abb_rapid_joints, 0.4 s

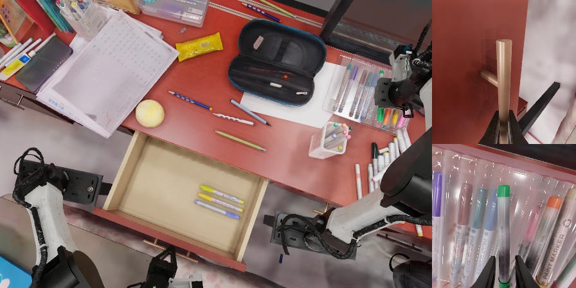R joints -18 111 75 -44 -4 -23, 372 -442 195, 19 1 -98, 8 -100 0, 22. L joints -130 145 86 -58 -37 -40, -124 21 68, 70 -10 -71, -70 11 -71, 9. Camera 28 -74 1027, 17 3 -99, 20 -98 0
T_ROB_R: MoveAbsJ [-18.5,110.7,74.7,-44.1,-4.1,-22.6], vmax, fine, tool0;
T_ROB_R: g_MoveTo 22.0;
T_ROB_L: MoveAbsJ [-129.6,145.0,85.8,-58.3,-37.1,-40.1], vmax, fine, tool0;
T_ROB_L: g_MoveTo 9.2;

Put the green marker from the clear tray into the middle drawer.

T_ROB_R: MoveAbsJ [-18.5,110.7,74.6,-43.8,-4.2,-22.6], vmax, fine, tool0;
T_ROB_R: g_MoveTo 18.2;
T_ROB_L: g_MoveTo 0.0;
